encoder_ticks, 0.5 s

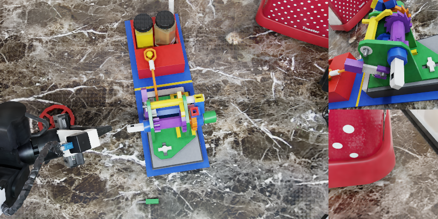R joints -16 111 38 41 8 2, 424 -453 17, 76 -38 -53, -41 -91 6, 69. L joints -10 64 17 16 53 54, 236 124 126, 36 -88 -30, -88 -21 -43, 0. Camera 1 -2 853, 36 1 -93, 0 -100 -1
1866,3312,2485,2510,2142,2067,69,1932,2773,2240,2228,2646,2659,0

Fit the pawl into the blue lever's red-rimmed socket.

1865,3311,2486,2501,2143,2066,12,1932,2773,2240,2228,2646,2659,0
